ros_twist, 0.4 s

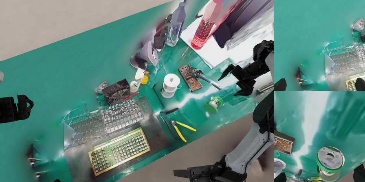R 358 -444 107, 0 30 -95, -79 -59 -18, 93. L 271 360 320, 48 1 -88, 3 -100 1, 94. Camera 56 9 817, 41 -4 -91, -11 -99 0

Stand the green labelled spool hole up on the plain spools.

right_twist: {linear: {x: 0.000, y: 0.000, z: -0.002}, angular: {x: 0.01, y: 0.01, z: 0.01}}
right_gripper: {position: 0.095}
left_twist: {linear: {x: 0.000, y: 0.000, z: 0.000}, angular: {x: 0.00, y: 0.00, z: 0.00}}
left_gripper: {position: 0.095}
